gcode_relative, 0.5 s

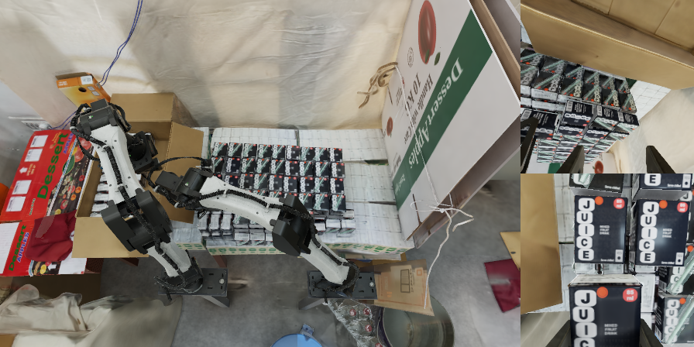R 223 182 202, 36 -4 -93, -2 -100 3, 48. L 308 338 291, 22 -24 -95, 91 39 11, 49. Camera -124 21 1041, 47 1 -88, 2 -100 0

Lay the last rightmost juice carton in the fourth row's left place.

T1 G91 G1 X2.0 Y-0.5 Z-16.5 A0.1 B0.1 C-0.3 S43.5
T2 G91 G1 X0.0 Y0.0 Z0.0 A0.0 B0.0 C0.0 S49.9
